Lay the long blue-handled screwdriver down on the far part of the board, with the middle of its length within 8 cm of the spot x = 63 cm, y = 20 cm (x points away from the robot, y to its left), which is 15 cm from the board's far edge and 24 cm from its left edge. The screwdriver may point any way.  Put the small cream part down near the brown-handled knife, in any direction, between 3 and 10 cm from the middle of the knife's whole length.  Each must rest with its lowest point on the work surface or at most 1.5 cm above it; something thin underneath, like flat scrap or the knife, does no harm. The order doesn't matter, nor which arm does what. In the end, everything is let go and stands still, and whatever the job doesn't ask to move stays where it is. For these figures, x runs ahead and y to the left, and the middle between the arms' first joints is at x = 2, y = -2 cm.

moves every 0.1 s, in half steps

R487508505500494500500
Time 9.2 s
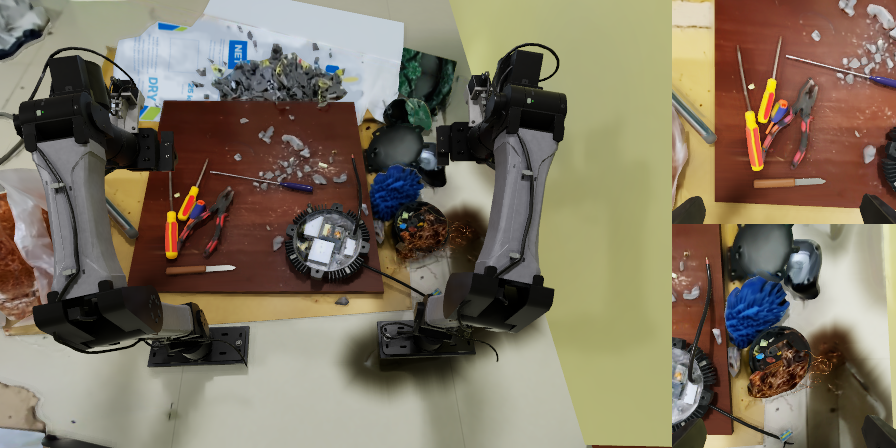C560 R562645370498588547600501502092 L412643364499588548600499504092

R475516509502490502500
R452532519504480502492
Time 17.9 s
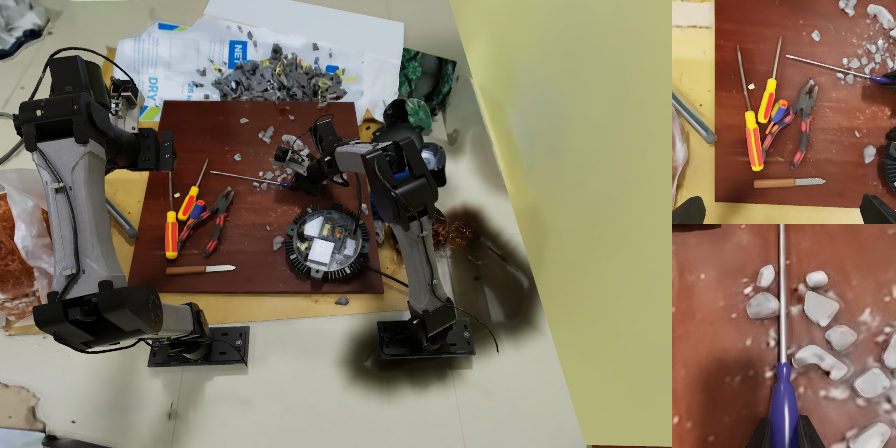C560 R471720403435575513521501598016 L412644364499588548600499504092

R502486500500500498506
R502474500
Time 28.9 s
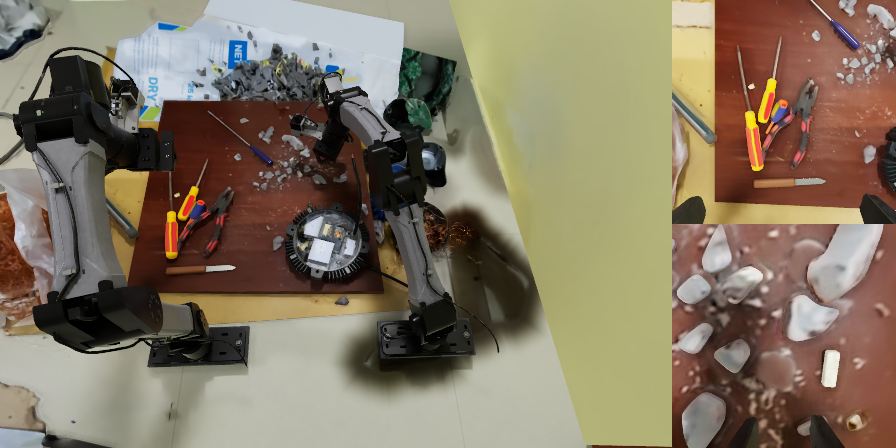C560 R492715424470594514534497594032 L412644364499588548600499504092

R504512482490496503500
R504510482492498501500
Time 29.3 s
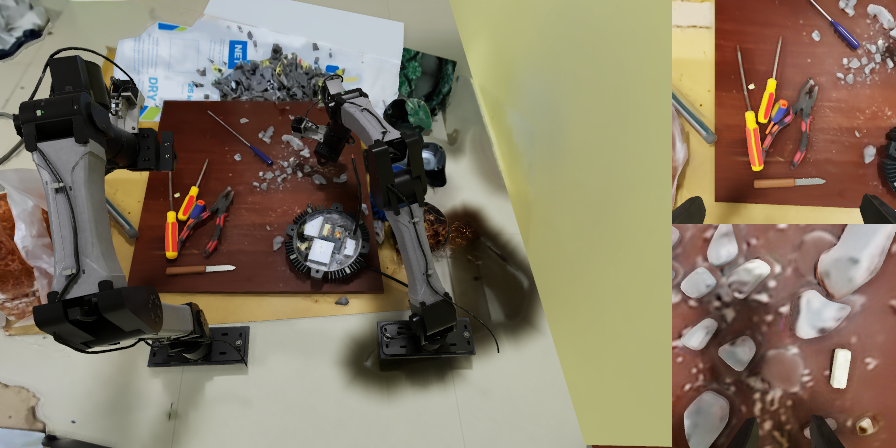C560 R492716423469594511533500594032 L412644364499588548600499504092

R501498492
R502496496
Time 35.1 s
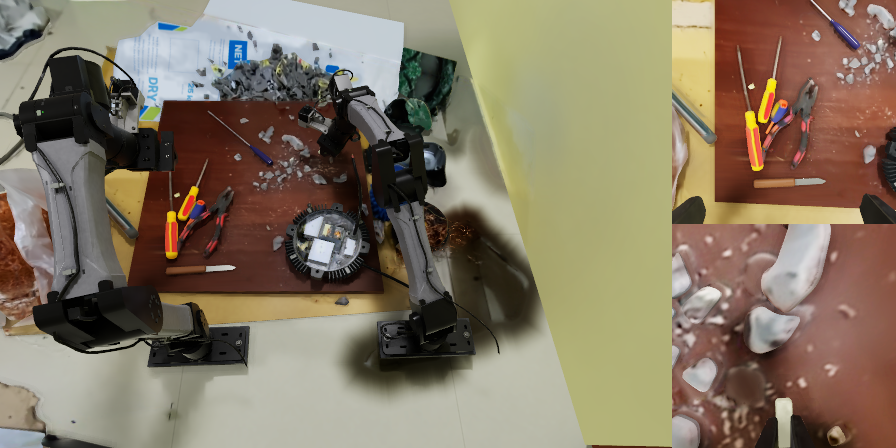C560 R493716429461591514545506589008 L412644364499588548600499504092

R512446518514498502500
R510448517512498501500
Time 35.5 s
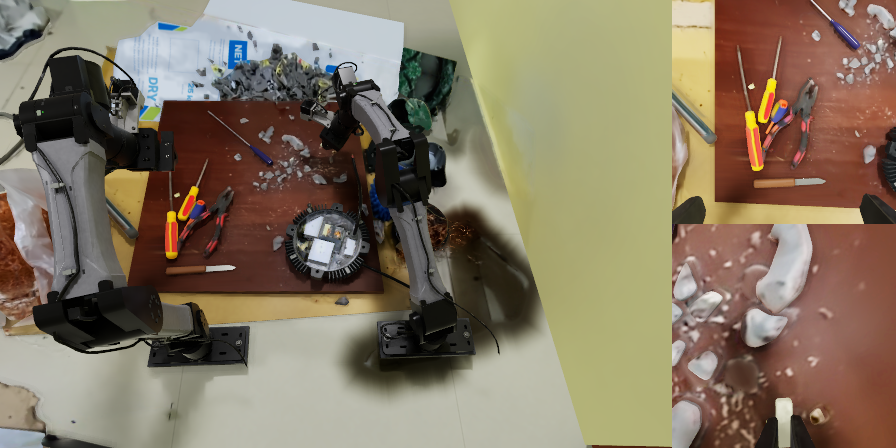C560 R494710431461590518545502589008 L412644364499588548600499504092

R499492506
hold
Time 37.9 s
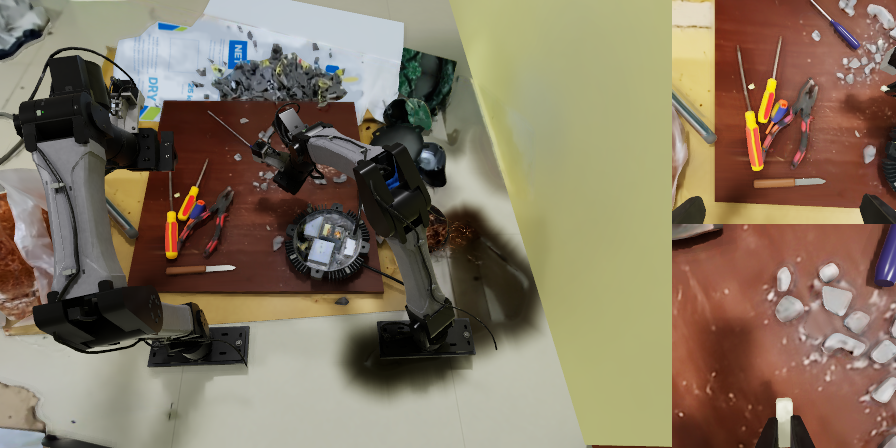C560 R467709393462591516542501591008 L412644364499588548600499504092

R449500450504506504500
R451500452504508504500
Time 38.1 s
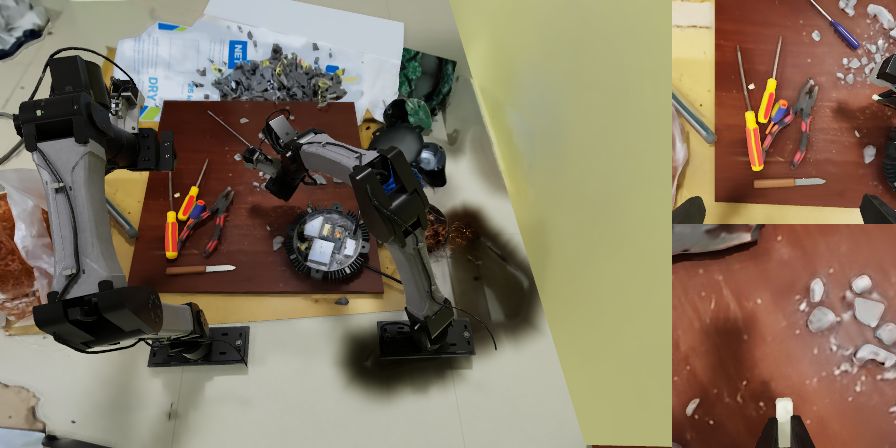C560 R463709389462591516541501591008 L412644364499588548600499504092

R446502441504510504500
R455502451504508504500
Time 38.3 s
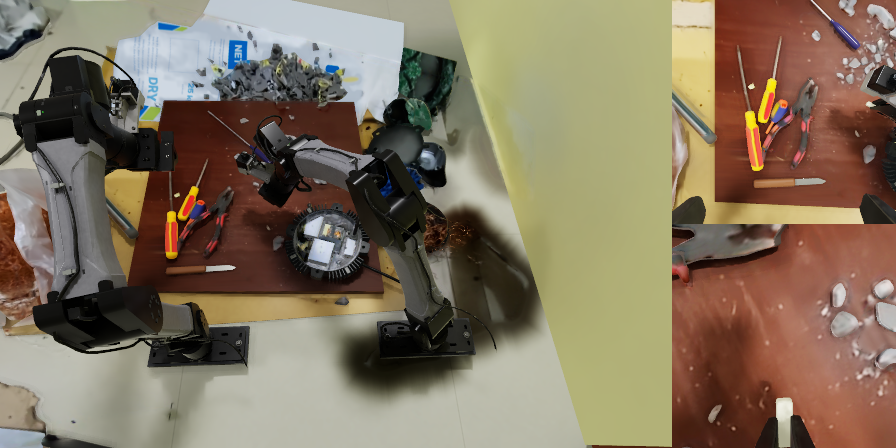C560 R459709384462591516542501591008 L412644364499588548600499504092

R454502448502508504500
R453502450504510504500
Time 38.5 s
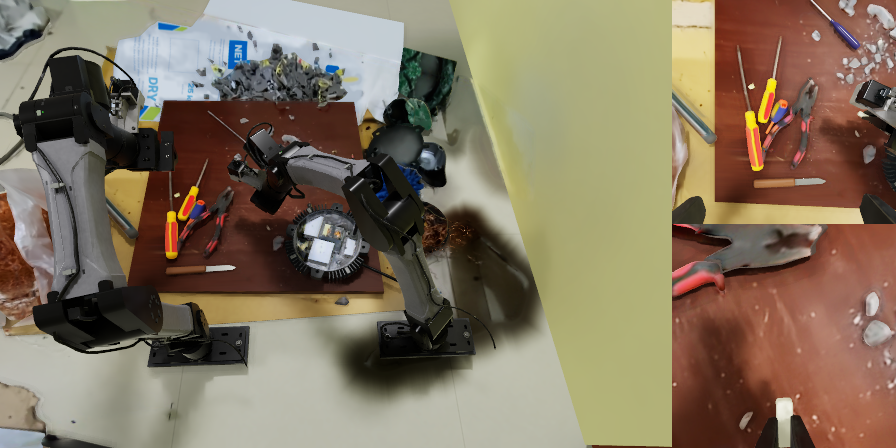C560 R455709380462591516542501591008 L412644364499588548600499504092

R447502439504510504500
R456504449504508504500
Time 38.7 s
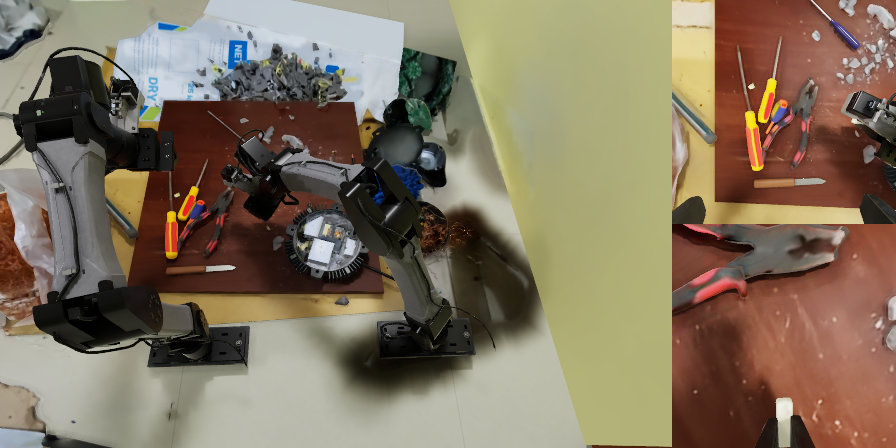C560 R452709375462591516542501591008 L412644364499588548600499504092

R454502446502506504500
R456502449502508504500
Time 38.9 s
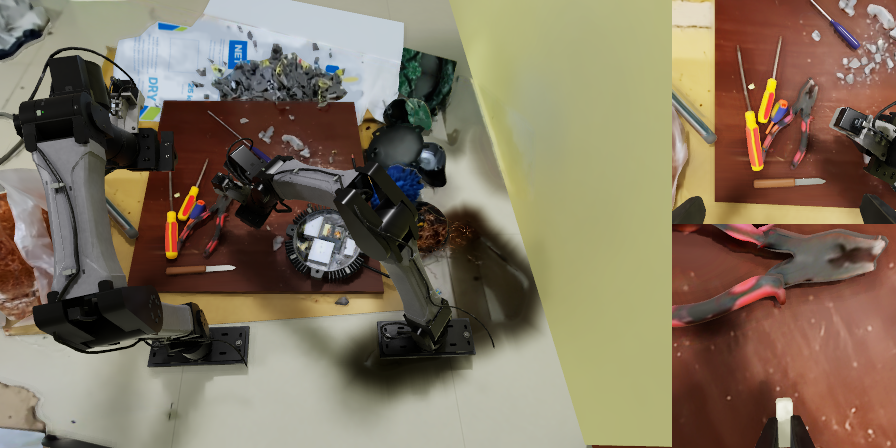C560 R448709370462591516541501591008 L412644364499588548600499504092

R448502442504510504500
R455502453504508504500
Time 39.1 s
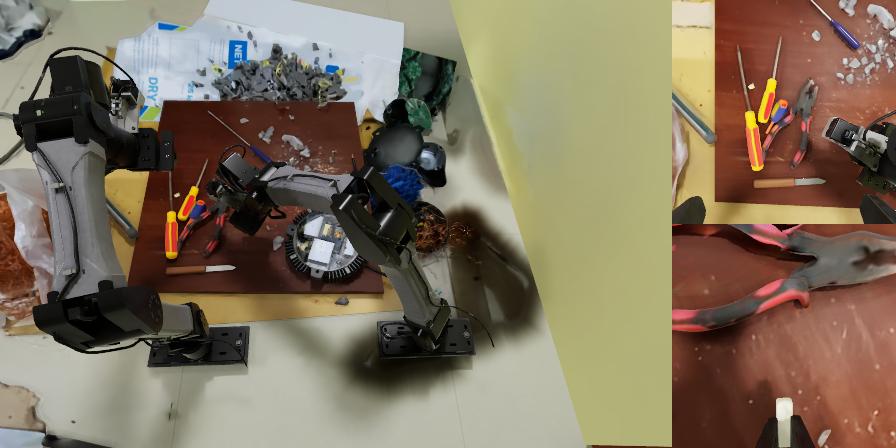C560 R445709365462591516541501591008 L412644364499588548600499504092

R451508450504508504500
R453514458504510504500
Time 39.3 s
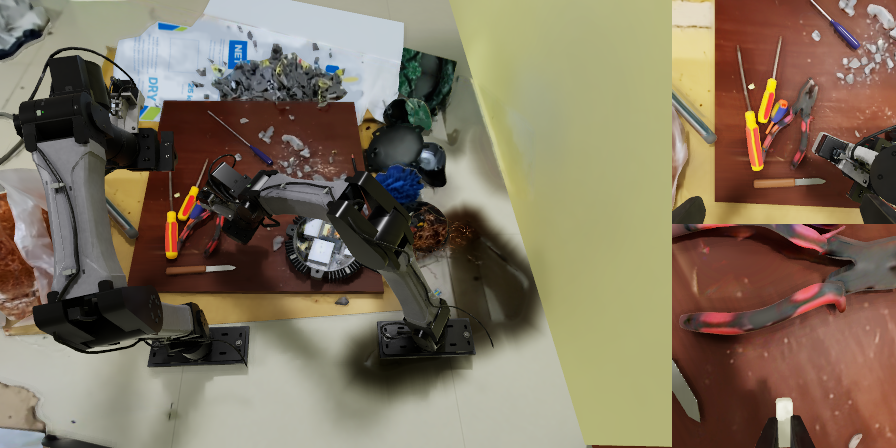C560 R442709361462591516541501591008 L412644364499588548600499504092

R450518460504510504500
R452522462504508504500
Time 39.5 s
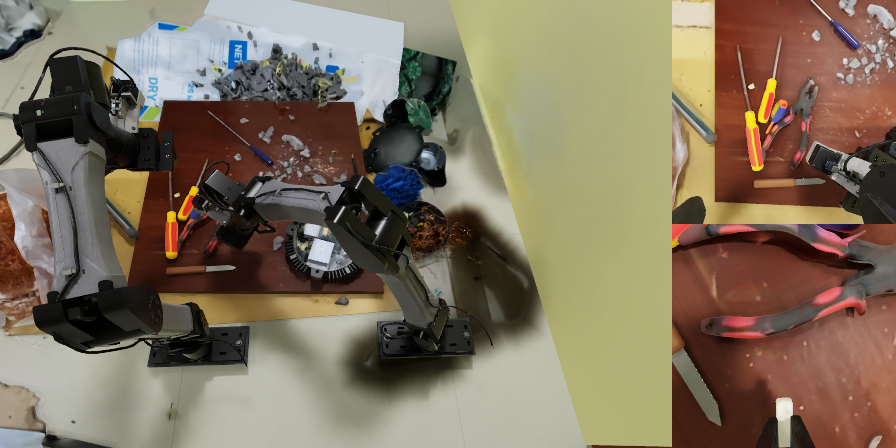C560 R439709356462591517541501591008 L412644364499588548600499504092

R460536477502508504500
R473552491502510502500
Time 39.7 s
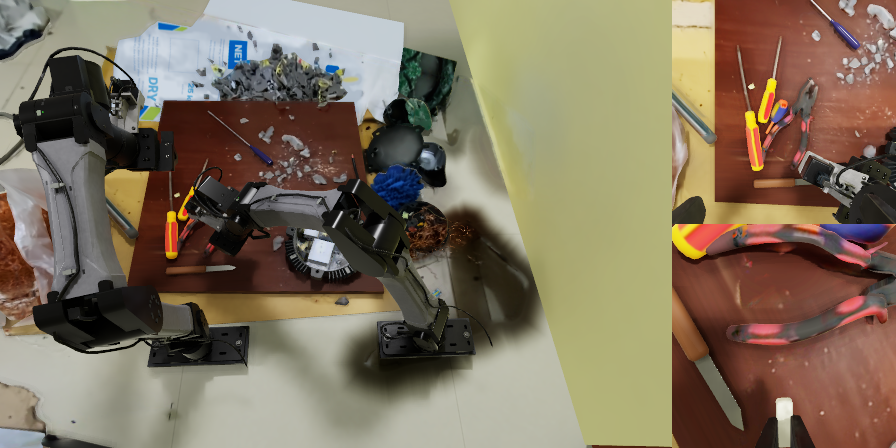C560 R437708354460590517541501591008 L412644364499588548600499504092

R480562500502510500500
R484566498502508500500
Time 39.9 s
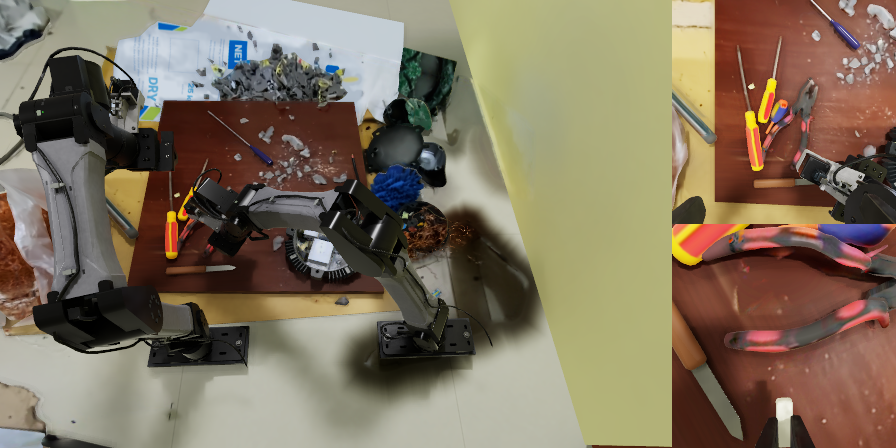C560 R436710354460590518543501590008 L412644364499588548600499504092

R487564494
R491560493
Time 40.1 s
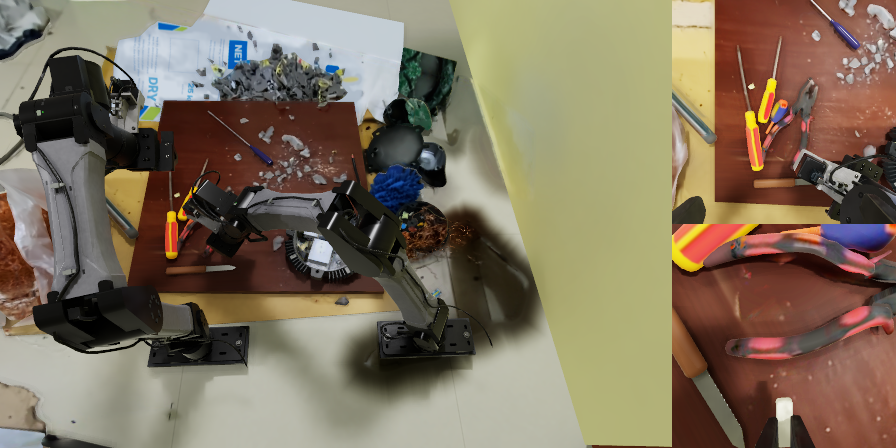C560 R434710354459589519543501590008 L412644364499588548600499504092

R497566494498504496500
R501570494499504494500
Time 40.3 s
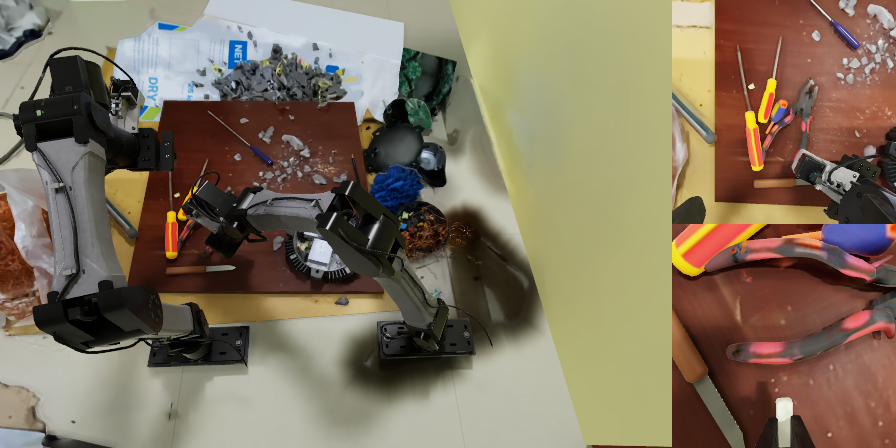C560 R434711355458589519543501590008 L412644364499588548600499504092

R503576492497504494500
R503574492497504494500
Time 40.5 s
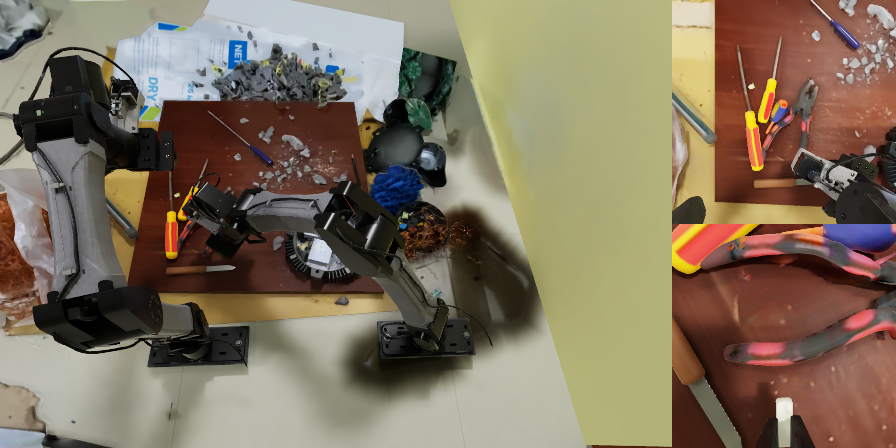C560 R434712355459589519543501590008 L412644364499588548600499504092

R503568492499504494500
R503560492498504496500
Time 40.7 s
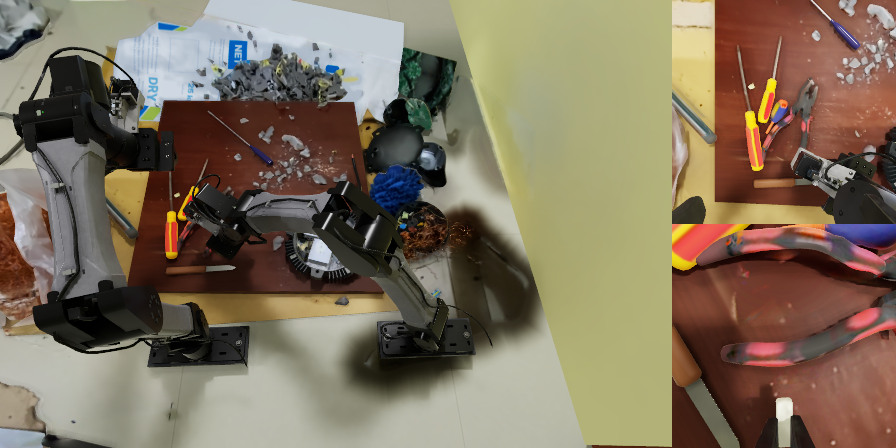C560 R434713355459589519543501590008 L412644364499588548600499504092

R503556492498504496500
R503556490498504496500
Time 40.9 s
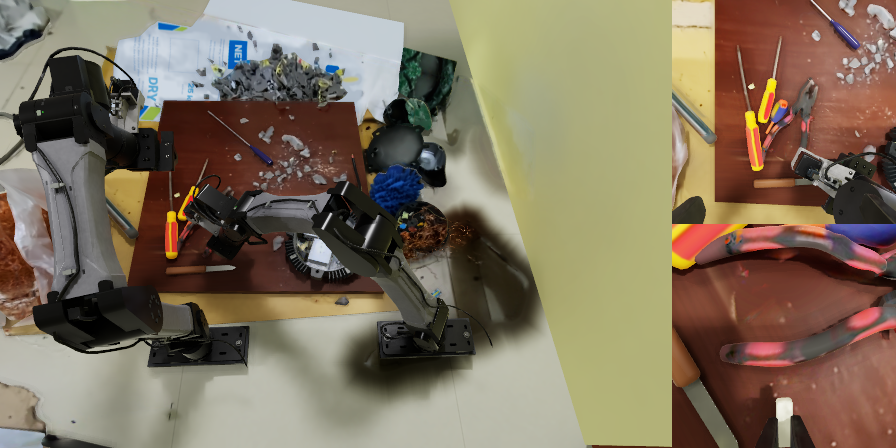C560 R434714355458589519543501590008 L412644364499588548600499504092

R503554492499504494500
R505548493499504494500
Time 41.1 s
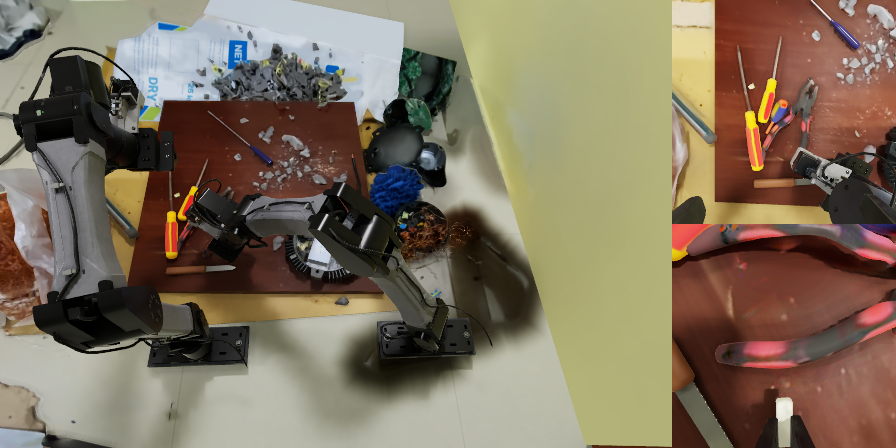C560 R434718354460590519544500590008 L412644364499588548600499504092

R502530496
R502510500
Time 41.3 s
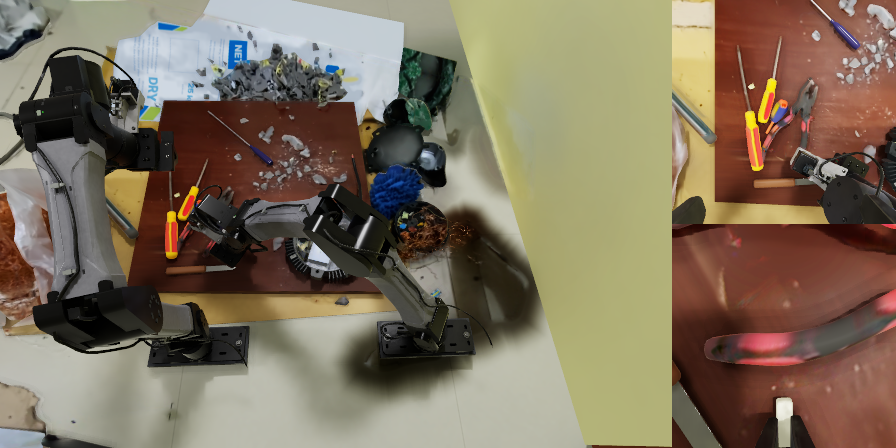C560 R434721353462590519545500589008 L412644364499588548600499504092

R498496504
R498496502
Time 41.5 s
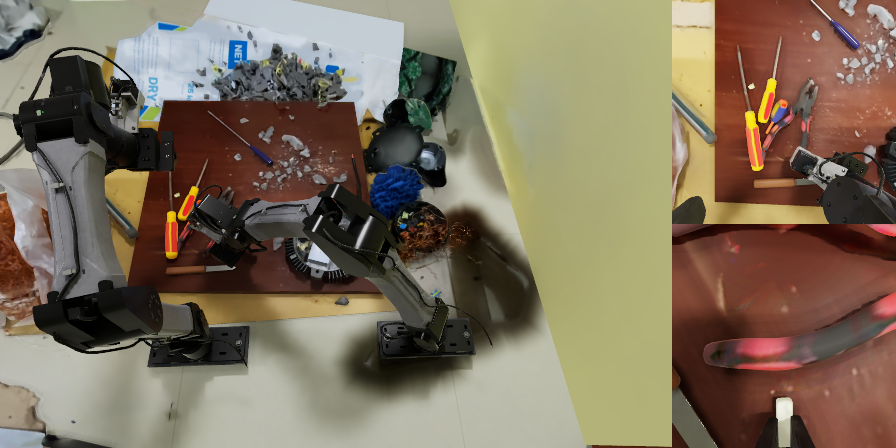C560 R434721354461590520545500589008 L412644364499588548600499504092

hold
hold
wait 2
